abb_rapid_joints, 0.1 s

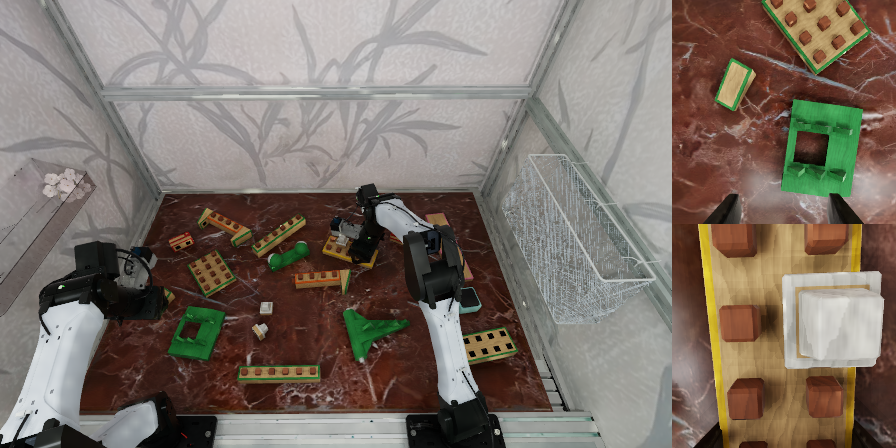R joints 17 140 114 -55 -11 -49, 475 -126 19, 10 23 -97, 92 -39 0, 63. L joints 17 60 53 -59 7 16, 230 355 171, 42 0 -91, 0 -100 0, 49. Camera -130 -57 876, 64 0 -77, 0 -100 -1
T_ROB_R: MoveAbsJ [16.8,139.6,113.7,-54.8,-11.1,-48.9], vmax, fine, tool0;
T_ROB_R: g_MoveTo 63.1;
T_ROB_L: MoveAbsJ [17.4,59.9,53.0,-59.5,7.2,15.7], vmax, fine, tool0;
T_ROB_L: g_MoveTo 49.3;

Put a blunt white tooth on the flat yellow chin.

T_ROB_R: MoveAbsJ [17.0,139.3,114.2,-56.4,-11.3,-48.7], vmax, fine, tool0;
T_ROB_R: g_MoveTo 21.8;
T_ROB_L: g_MoveTo 49.4;
